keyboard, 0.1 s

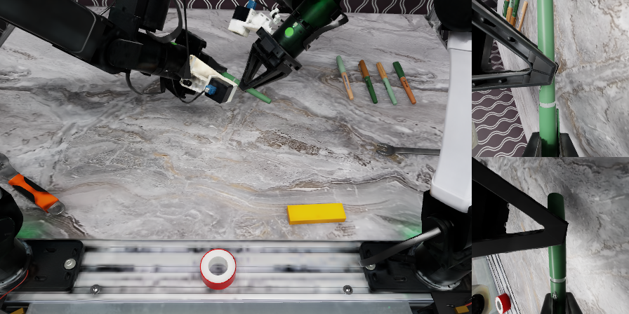R 32 398 500, -66 70 -26, 47 66 59, 10. L -24 398 530, 69 56 46, -38 82 -42, 15. Camera 489, 2 77 64, 100 -3 0

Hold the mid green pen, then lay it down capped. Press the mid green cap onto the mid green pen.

R> x10 L> w1 x15
